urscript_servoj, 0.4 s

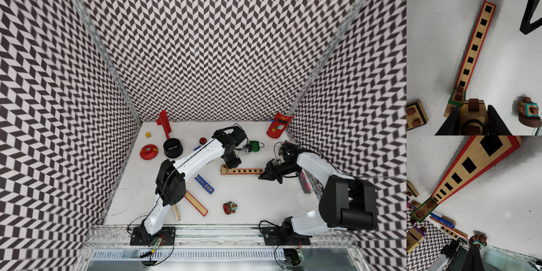R joints -8 91 57 -63 -39 26, 245 -230 85, -2 64 -77, -60 -62 -50, 0. L joints -50 124 119 -68 11 17, 295 -87 144, 3 -35 -94, -93 -35 10, 32. Camera -44 66 797, 63 1 -78, 0 -100 -1
servoj([-0.1471, 1.5910, 0.9953, -1.1068, -0.6877, 0.4521]) # right
rq_move(255) # right
servoj([-0.8725, 2.1623, 2.0819, -1.1831, 0.1983, 0.3014]) # left
rq_move(165) # left

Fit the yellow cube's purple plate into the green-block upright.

servoj([-0.1385, 1.6176, 0.9353, -1.1102, -0.8401, 0.5222]) # right
servoj([-0.8935, 2.3229, 2.2355, -1.0660, 0.3005, 0.5721]) # left
rq_move(255) # left
